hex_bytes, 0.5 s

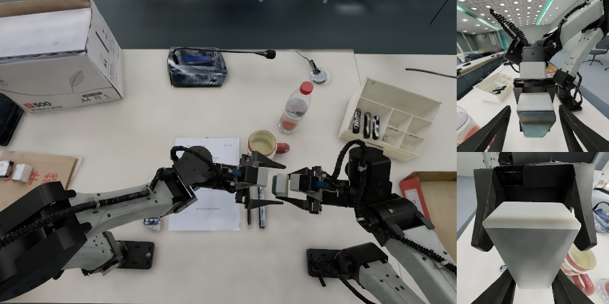R 124 562 112, -90 41 18, 14 -11 98, 45. L 106 508 109, 99 1 -13, -13 13 -98, 73. Camera 728, 0 94 34, 100 0 0

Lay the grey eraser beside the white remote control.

7FF8047FD800800800FFF7ED7FE80480A7EB7FFFFF
